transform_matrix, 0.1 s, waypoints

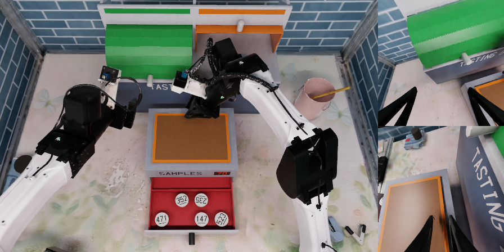R 413 4 151, -6 67 -74, 98 -9 -16, 30. L 414 193 220, 85 -15 -51, -26 -95 -15, 93. Camera 2 -4 867, 45 1 -89, 1 -100 -1
right matrix: 0.175 0.983 -0.063 0.413 0.735 -0.088 0.673 0.004 0.655 -0.164 -0.737 0.151; gripper: 0.030
left matrix: 0.465 -0.258 0.847 0.414 -0.257 -0.955 -0.150 0.193 0.847 -0.148 -0.511 0.220; gripper: 0.093

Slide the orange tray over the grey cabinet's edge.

right matrix: 0.183 0.981 -0.056 0.413 0.736 -0.099 0.670 0.003 0.652 -0.164 -0.741 0.142
left matrix: 0.464 -0.256 0.848 0.415 -0.256 -0.955 -0.148 0.193 0.848 -0.149 -0.508 0.220; gripper: 0.094
